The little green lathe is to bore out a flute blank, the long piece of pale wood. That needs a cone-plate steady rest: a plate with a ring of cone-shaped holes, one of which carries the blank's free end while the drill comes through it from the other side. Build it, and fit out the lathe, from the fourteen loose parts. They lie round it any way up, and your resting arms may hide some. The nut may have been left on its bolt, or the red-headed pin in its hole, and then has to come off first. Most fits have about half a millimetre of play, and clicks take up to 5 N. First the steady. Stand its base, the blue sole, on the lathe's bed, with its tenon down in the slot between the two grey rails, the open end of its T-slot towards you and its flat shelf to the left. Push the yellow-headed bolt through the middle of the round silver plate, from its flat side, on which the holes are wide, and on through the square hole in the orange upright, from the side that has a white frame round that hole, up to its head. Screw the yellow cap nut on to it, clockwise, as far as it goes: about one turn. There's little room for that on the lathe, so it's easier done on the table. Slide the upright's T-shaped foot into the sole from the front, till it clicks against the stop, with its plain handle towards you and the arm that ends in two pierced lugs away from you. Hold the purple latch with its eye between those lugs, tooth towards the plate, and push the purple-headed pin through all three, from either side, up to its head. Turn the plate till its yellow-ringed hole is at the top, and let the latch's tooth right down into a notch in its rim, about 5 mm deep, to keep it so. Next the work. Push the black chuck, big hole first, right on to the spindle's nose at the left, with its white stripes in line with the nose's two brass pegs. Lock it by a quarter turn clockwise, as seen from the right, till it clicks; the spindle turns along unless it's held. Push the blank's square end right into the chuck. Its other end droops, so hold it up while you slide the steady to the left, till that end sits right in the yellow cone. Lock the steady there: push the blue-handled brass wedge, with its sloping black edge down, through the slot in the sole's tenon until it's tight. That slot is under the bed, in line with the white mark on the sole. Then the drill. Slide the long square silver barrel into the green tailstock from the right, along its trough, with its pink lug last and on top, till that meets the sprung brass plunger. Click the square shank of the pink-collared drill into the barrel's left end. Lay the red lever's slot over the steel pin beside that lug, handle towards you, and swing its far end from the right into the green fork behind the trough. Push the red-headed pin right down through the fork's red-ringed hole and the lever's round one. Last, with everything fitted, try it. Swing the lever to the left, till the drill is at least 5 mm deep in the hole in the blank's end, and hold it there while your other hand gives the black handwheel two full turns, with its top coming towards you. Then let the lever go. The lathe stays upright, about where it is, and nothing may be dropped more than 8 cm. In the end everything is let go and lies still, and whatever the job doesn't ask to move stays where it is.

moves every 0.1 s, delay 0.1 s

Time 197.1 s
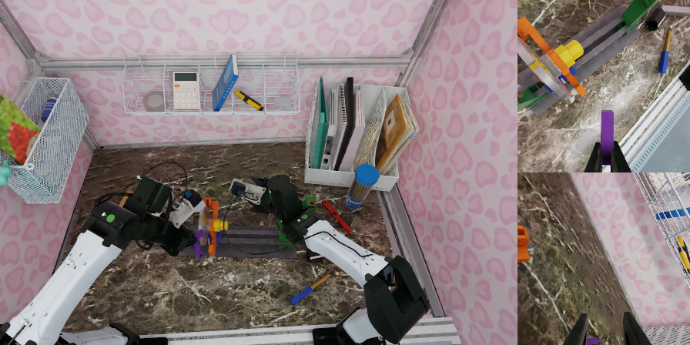C555 R495691374449539576541433562032 L461684325547587517572473437009

R514503520493518506500 L496480541502484503493
R513503519493517507500 L496490545501482505493
R512505518493517506500 L497497547501481506493
R511505516494517507500 L503503548503480506493
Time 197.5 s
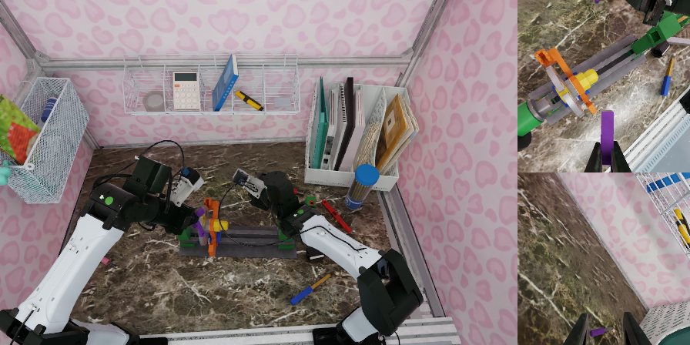C555 R498693379459543581555441559032 L462677337544586526580475445009

R510506515494517507500 L508507548505480505493
R509506514494517507500 L513509548508481505493
R509506515494519508500 L518512548513481504493
R509507515494521509500 L521514548517480504493
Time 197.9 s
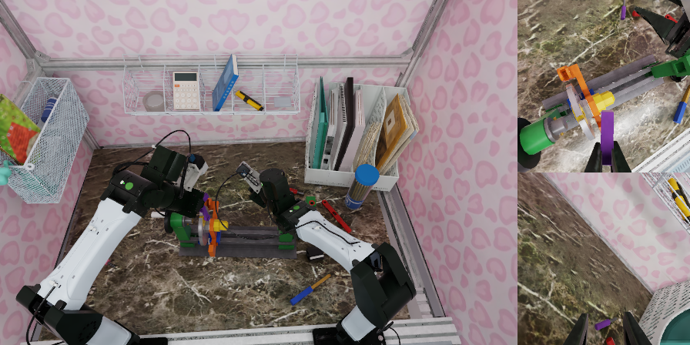C555 R501695383469546583567449553032 L465679349535587535589481458009

R507505511496517507500 L514511539515483503492
R505508509496518508500 L506515537515481503492
R504509508495519509500 L499519536517479503492
R502511509495522511500 L488522534519477504492
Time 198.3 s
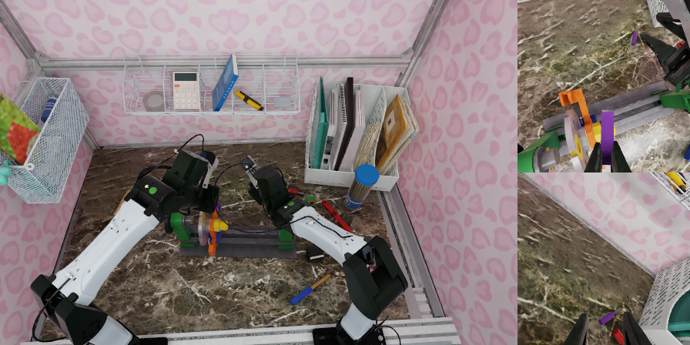C555 R503699386480548585580457543032 L470684357527583549594489468009

R503513508495524511500 L480517531521476503492
R503515506496525512500 L471509529523476500492
R503517504496525512500 L466504528524476498492
R503511502498519508500 L475495524520481498492
